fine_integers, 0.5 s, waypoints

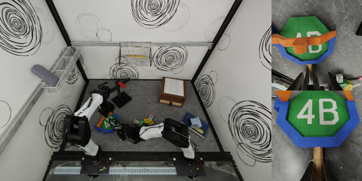R 187 166 18, 40 57 -72, 80 -60 -2, 16. L 273 242 120, -2 -11 -99, 78 -63 5, 45. Camera -137 52 894, 64 -1 -77, 0 -100 1
18666,16641,1831,-23477,-11678,-9374,1586,27269,24229,11961,27541,13104,-975,4458

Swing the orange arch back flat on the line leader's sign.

18831,16018,985,-23813,-11709,-9352,0,26217,25126,12382,27868,13494,-1221,4542
